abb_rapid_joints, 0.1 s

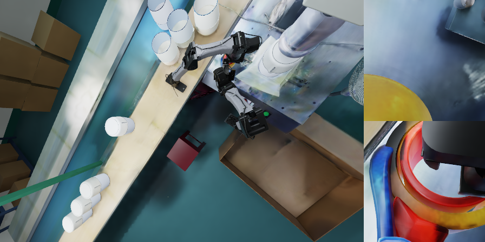R joints 61 88 50 -8 24 21, 248 6 91, 65 35 -67, 49 -87 1, 84. L joints -45 133 126 -80 -6 -66, 341 -6 77, 12 5 -99, 35 -94 -1, 26. Camera -49 -142 968, -18 22 -96, 55 -79 -28
T_ROB_R: MoveAbsJ [61.1,87.9,50.1,-8.3,24.0,21.4], vmax, fine, tool0;
T_ROB_R: g_MoveTo 83.9;
T_ROB_L: MoveAbsJ [-45.4,133.1,126.5,-80.0,-6.3,-66.1], vmax, fine, tool0;
T_ROB_L: g_MoveTo 26.5;

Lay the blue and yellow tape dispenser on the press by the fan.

T_ROB_R: MoveAbsJ [60.0,88.6,48.7,-6.2,21.4,19.7], vmax, fine, tool0;
T_ROB_R: g_MoveTo 83.0;
T_ROB_L: g_MoveTo 0.0;
